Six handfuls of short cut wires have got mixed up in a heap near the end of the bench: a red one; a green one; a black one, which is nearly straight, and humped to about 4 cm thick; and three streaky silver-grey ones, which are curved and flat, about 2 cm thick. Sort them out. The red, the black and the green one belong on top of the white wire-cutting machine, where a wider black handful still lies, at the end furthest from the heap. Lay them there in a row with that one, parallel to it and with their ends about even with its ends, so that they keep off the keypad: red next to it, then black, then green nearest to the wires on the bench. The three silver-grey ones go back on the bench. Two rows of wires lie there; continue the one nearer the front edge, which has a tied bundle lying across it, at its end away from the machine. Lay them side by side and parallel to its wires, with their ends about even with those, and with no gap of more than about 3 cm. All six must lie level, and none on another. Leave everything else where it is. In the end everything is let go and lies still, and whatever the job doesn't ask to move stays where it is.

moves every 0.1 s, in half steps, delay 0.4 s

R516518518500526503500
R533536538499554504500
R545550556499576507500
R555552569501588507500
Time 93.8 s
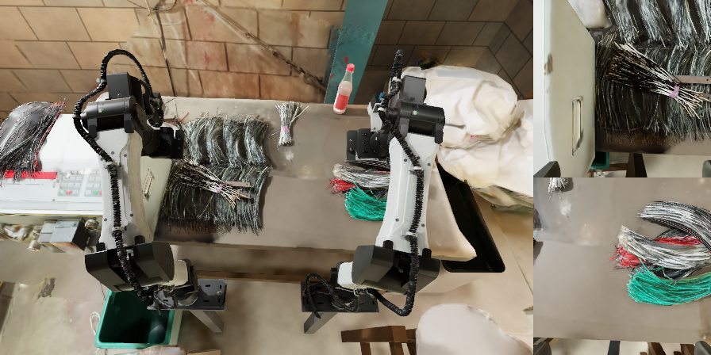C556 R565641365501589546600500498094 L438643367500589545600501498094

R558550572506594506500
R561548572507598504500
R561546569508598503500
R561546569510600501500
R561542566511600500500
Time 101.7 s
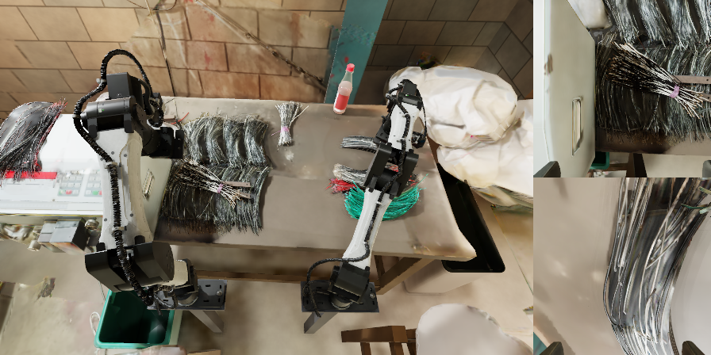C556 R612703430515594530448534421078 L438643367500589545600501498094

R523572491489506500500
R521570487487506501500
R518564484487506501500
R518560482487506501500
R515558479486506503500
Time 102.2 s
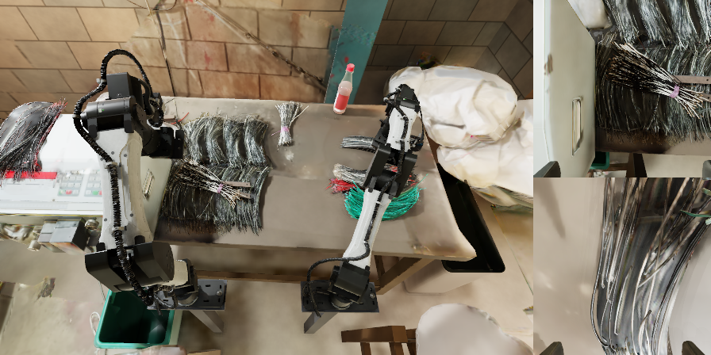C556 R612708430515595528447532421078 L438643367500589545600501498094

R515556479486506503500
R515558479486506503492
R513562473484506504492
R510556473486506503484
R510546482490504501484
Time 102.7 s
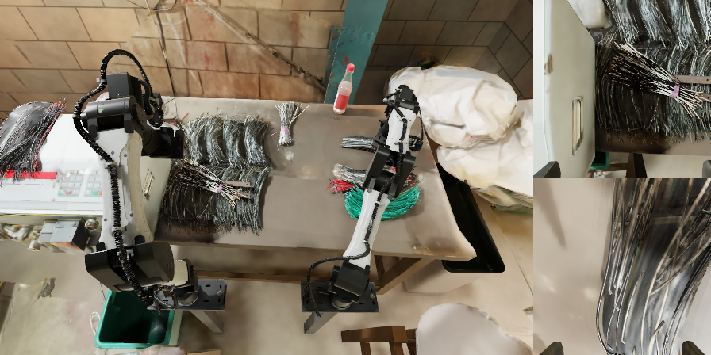C556 R613709432516594530447534422078 L438643367500589545600501498094

R507538484492504500484
R510520496496502499484
R506506503500502497484
R503506503501500499484
R500506500500500500484
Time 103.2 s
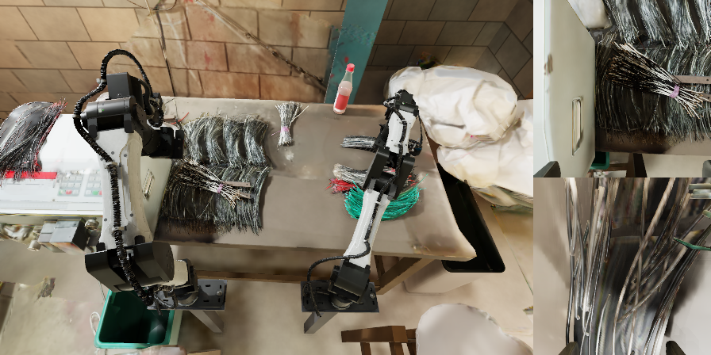C556 R614715428514596524445527421055 L438643367500589545600501498094

R500506500500500500484
R500504500500500500492
R500504500500500500492
R500504500500500500492
R500504500
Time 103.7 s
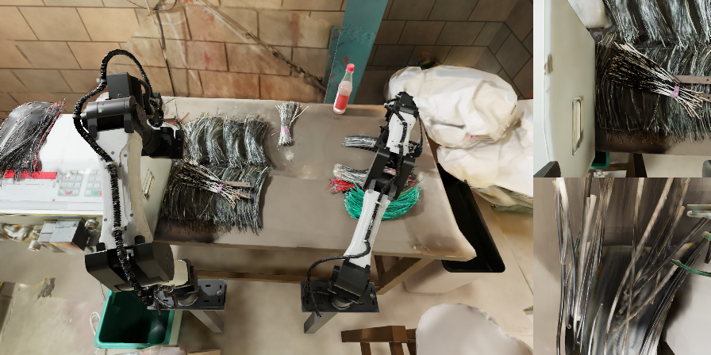C556 R615716428515596523445527421045 L438643367500589545600501498094

R500504500
R500504500
R500504500
R500504500
R500504500
R500504500
R500504500
R500504500
R500504500
R500504500
R500504500
R496470499503498497490
R493436499507496496490
R477406492507488496490
R465376490511480494490
R450348487513470493490
R459352504518474493490
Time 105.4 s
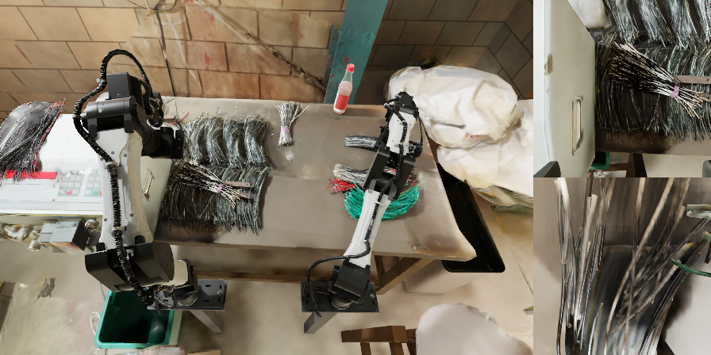C556 R615716428515596523445528421045 L438643367500589545600501498094

R472362520524480493490
R456358519523474494490
R455382514518476496490
R456390516518480499490
R462396519520484497490
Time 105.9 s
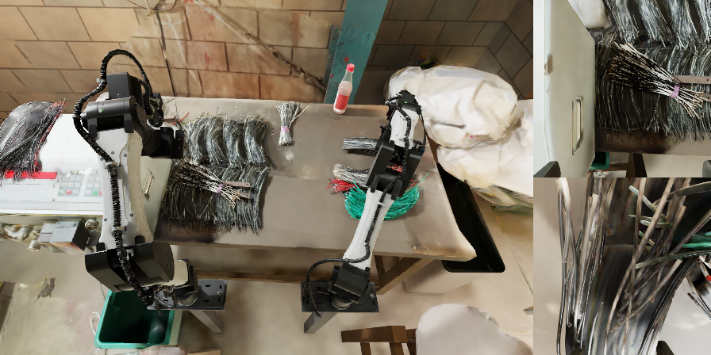C556 R612709422514597521450525417045 L438643367500589545600501498094

R468404519518486499490
R468406519518486499490
R469404520520486500490
R472406520520488500490
R479420516517492500490
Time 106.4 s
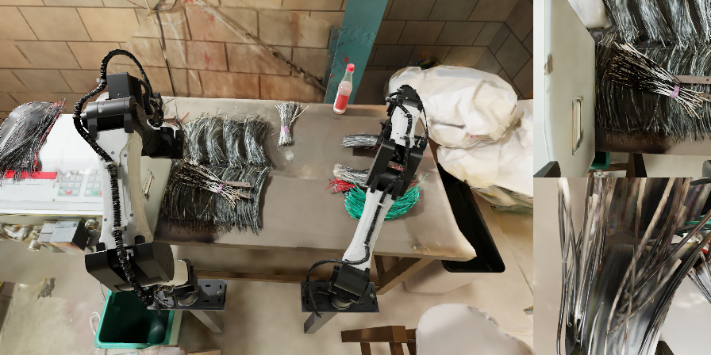C556 R611705422515596522454527415044 L438643367500589545600501498094

R490442510513496499490
R500470506507500499490
R503494503
R504504501
R504506501
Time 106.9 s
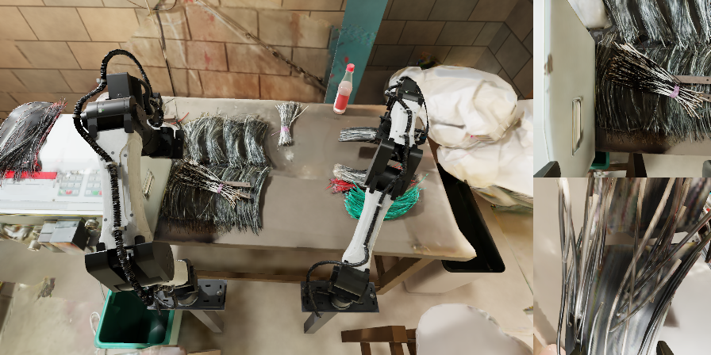C556 R607695424513595529459532414044 L438643367500589545600501498094

R504506501
R504510501
R503512500
R503512500
R503512500
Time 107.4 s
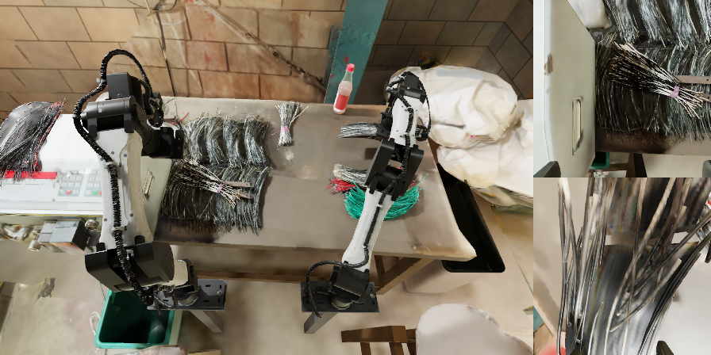C556 R607692425513594532460534415044 L438643367500589545600501498094

R503512500
R503512500
R459514482499480501490
R414516465497456500490
R374510451499438501490
R358472469513426499490
R357450485524420498490
R363456482524420498490
R366474471517420500490
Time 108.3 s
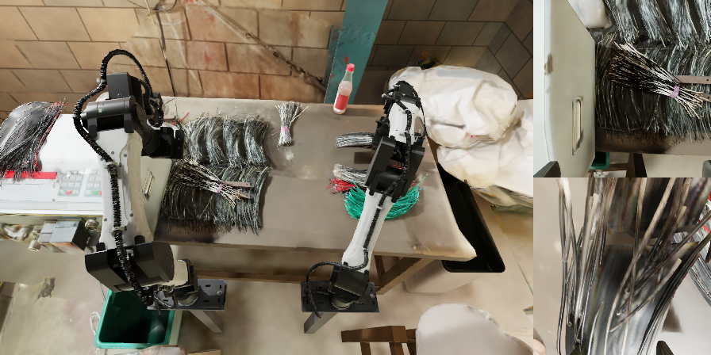C556 R597701415506597522470523407044 L438643367500589545600501498094

R364488464513420501490
R361494458510420501490
R357492454511420503490
R358492453511420503490
R360494451511422503490
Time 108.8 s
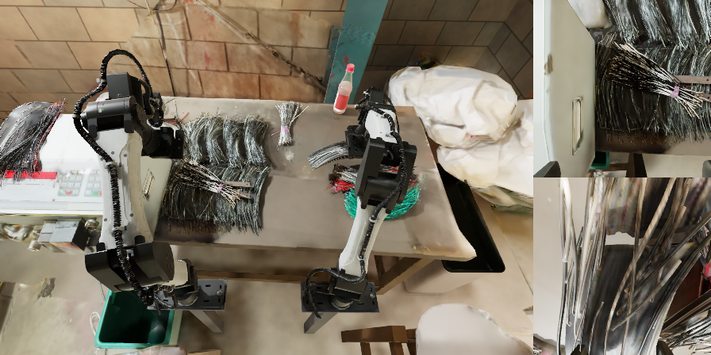C556 R570697408493596527515528405044 L438643367500589545600501498094

R361498450510422504490
R361504447509422506490
R361508444507422504490
R363512443507422504490
R365514440507424504490
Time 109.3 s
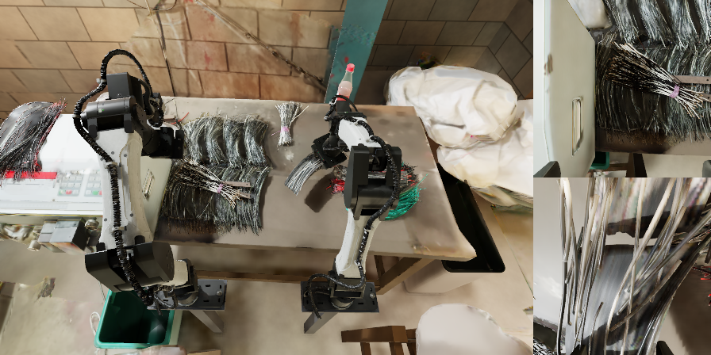C556 R545699400481596521553528420044 L438643367500589545600501498094

R368518440506424506490
R404548452503444506490
R438578466501462504490
R472590480499482504490
R489588489497490503490
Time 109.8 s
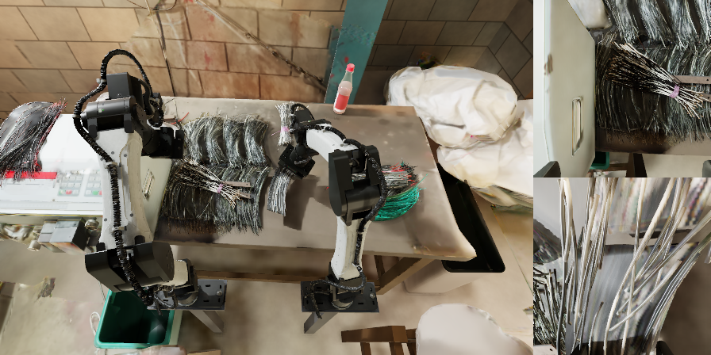C556 R517702390473596510584529455044 L438643367500589545600501498094

R493554496500494503490
R493528499503494506490
R493516496501496504490
R496518490499496504490
R500516489499496504516
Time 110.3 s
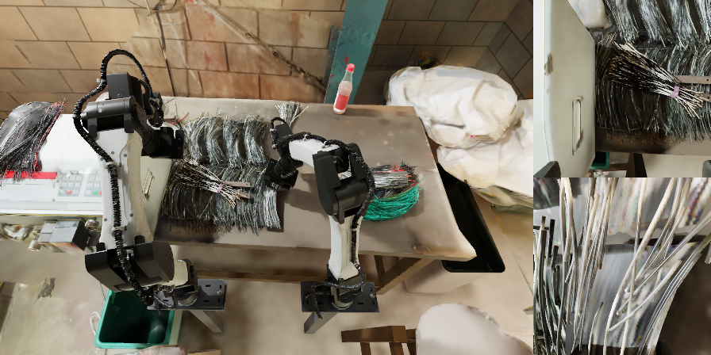C556 R507713385471595505591530471044 L438643367500589545600501498094

R504516487499496504516
R504514487497496503511
R503510489
R504508490
R504508490
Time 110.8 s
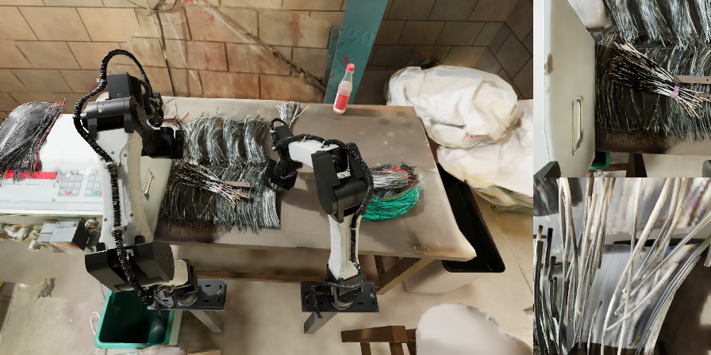C556 R507714385470595506591531473058 L438643367500589545600501498094

R504464490
R507418490
R538390487500484494500
R569370484506472489500
R606378473508460480508
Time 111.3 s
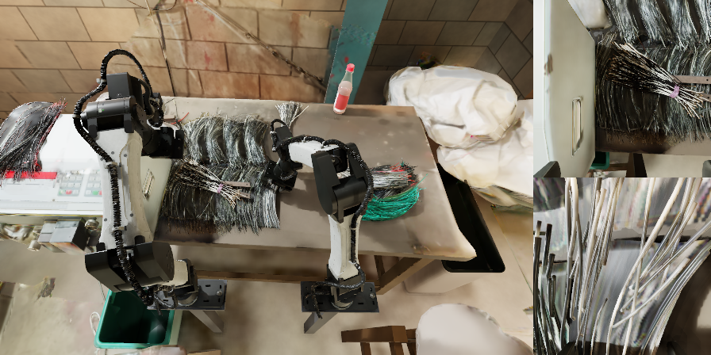C556 R507714385469595506591531474058 L438643367500589545600501498094

R629398458506452472508
R634416450504444467509
R637420450506440466505
R636416451511436466506
R636410454515434467500
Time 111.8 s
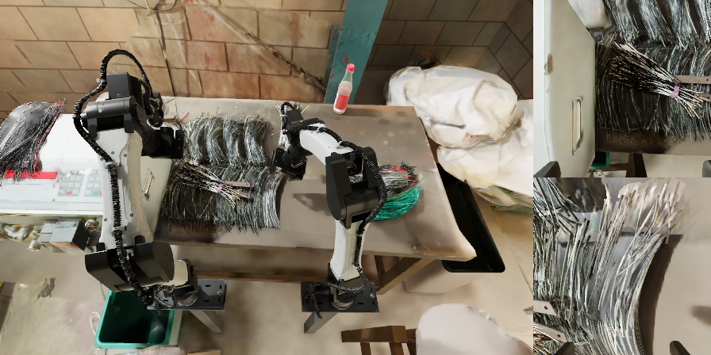C556 R516697386471596507594530486064 L438643367500589545600501498094

R633408454517434469506
R633408457518432470505
R630412457518432470507
R627414457520432472505
R624414457521430473506
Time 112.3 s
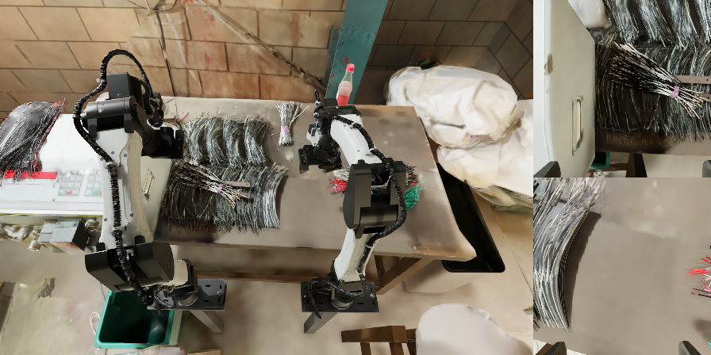C556 R541684381485599508597513518074 L438643367500589545600501498094

R620412458523428477500
R616412460524428479506
R609414461525426483505
R597414461525424489507
R592416464527422493504
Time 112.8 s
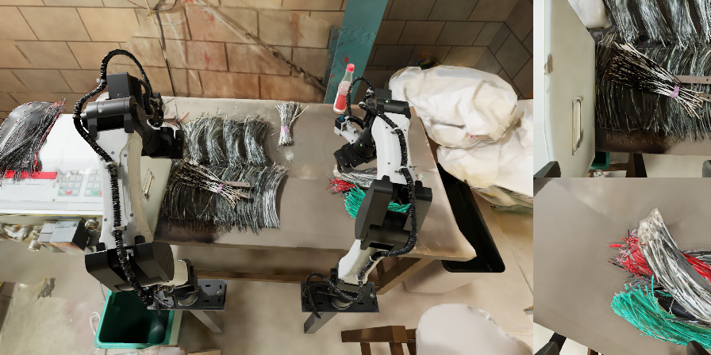C556 R570668376496598521584492553085 L438643367500589545600501498094

R549448476516438499500
R507488484504454504500
R472508489497470508500
R470506493497482508500
R476504493497490508500
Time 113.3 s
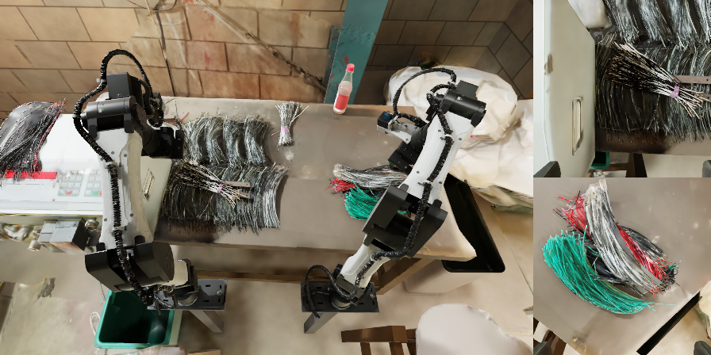C556 R598650371500592539560469574093 L438643367500589545600501498094

R479504493496492507500
R482504493496496507500
R487504496497498506500
R493502499
hold
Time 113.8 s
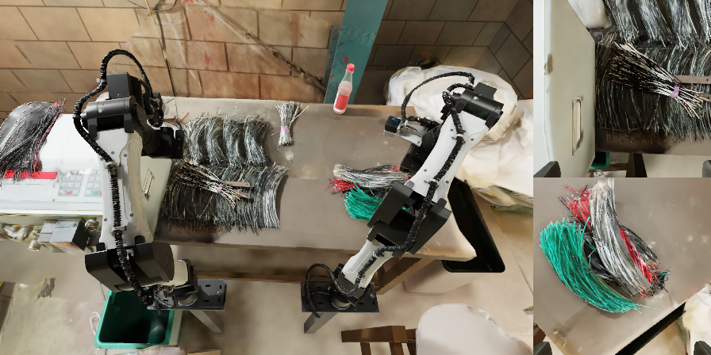C556 R596651370494592538550470581093 L438643367500589545600501498094

hold
hold
hold
R492524517487498493500
R480546534477496486500
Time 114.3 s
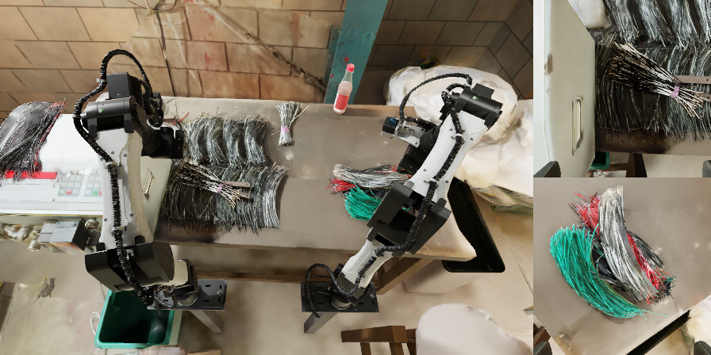C556 R594651369491593537550472582093 L438643367500589545600501498094

R483552537474498483500
R493558535472502477500
R506556531473506473500
R511554531474506472500
R516538524483508475500
R521530521487508476500
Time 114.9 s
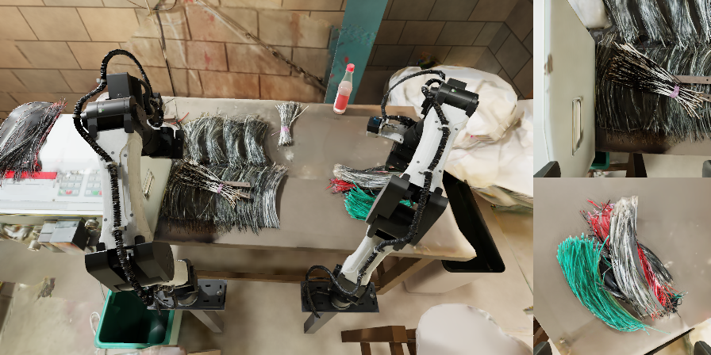C556 R587658375490596525542481589093 L438643367500589545600501498094

R523522520490508476500
R517522523491504477500
R516520524493504479500
R517512523496504479500
R520508520497506480500
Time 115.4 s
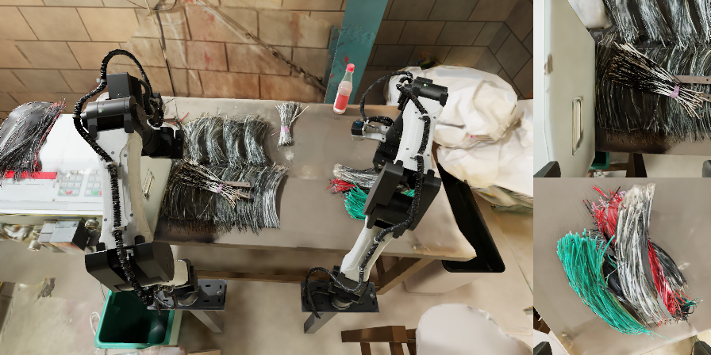C556 R584666379499599512540489591093 L438643367500589545600501498094

R521506521499504482500
R520506523499504482500
R520504523500504483500
R518500518501504484500
R521496515503504486500
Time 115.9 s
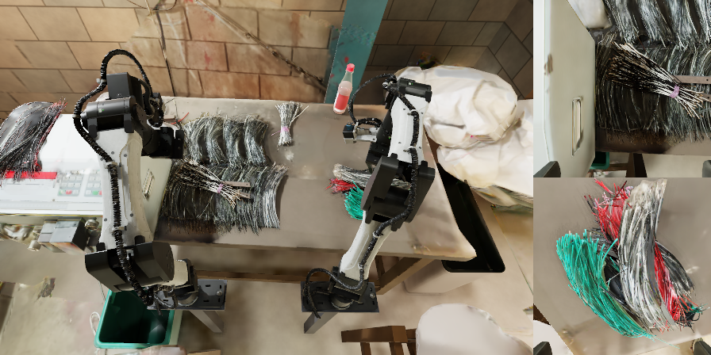C556 R582671381504600505537494593093 L438643367500589545600501498094

R523492514504506487500
R521492513504506487500
R521494513503506489500
R521494510503504489500
R517496508503504492500
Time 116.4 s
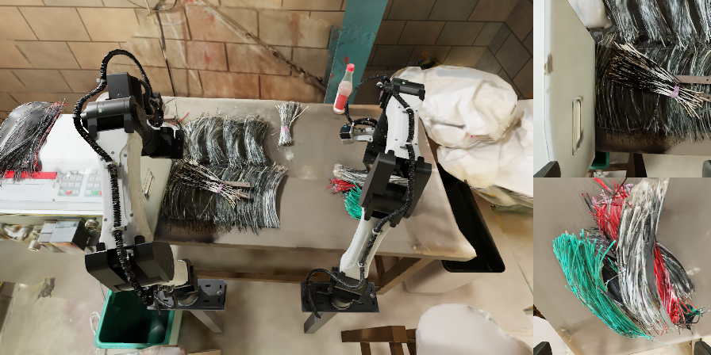C556 R582672383506600503537495593093 L438643367500589545600501498094

R513498504503502494500
R507498504
R504498504
hold
hold
